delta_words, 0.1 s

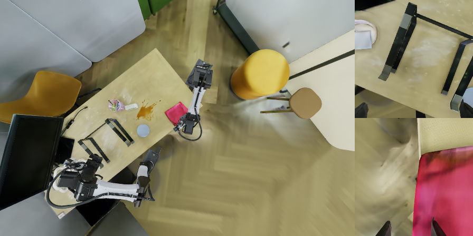R 53 1124 12, -21 97 -13, -58 -1 82, 39. L -478 824 -213, -41 89 22, 49 1 87, 92. Camera 1145, 0 100 4, 100 0 0

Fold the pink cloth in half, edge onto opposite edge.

R left 5 down 5 away 2 cw 1 close 5
